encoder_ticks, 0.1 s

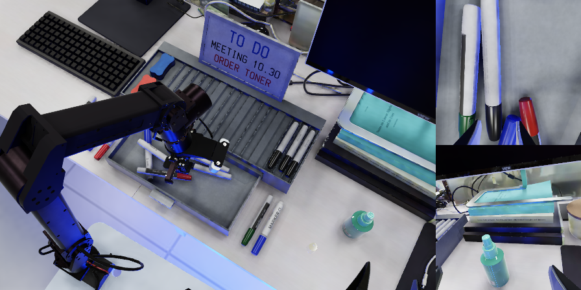R joints 12 1 1 -2 1 10, 241 -256 164, 98 19 -8, 18 -97 -17, 88. L joints -15 95 65 -53 7 64, 298 201 53, 2 -16 -99, -98 -19 1, 29. Camera 25 -26 867, 38 21 -90, 48 -88 0
2182,2055,2061,2026,2065,2159,88,1874,3128,2787,1450,2126,2771,29

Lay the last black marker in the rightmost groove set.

2182,2055,2061,2026,2065,2159,88,1873,3151,2761,1504,2125,2769,29
